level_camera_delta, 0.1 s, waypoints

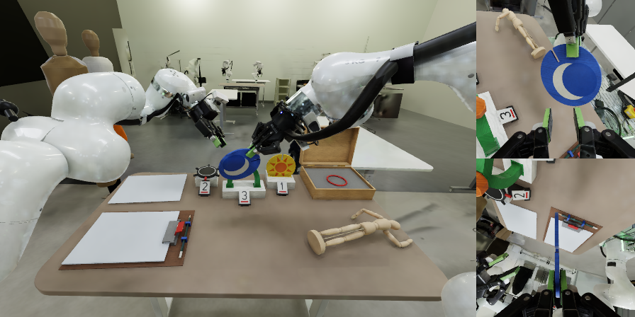R 40 257 533, -71 71 1, 28 29 -91, 6. L -59 269 622, 54 54 -65, -46 -46 -76, 30. Camera 555, 1 46 89, 100 -1 0

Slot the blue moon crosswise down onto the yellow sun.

R502510514471528501494 L501500501500500500501
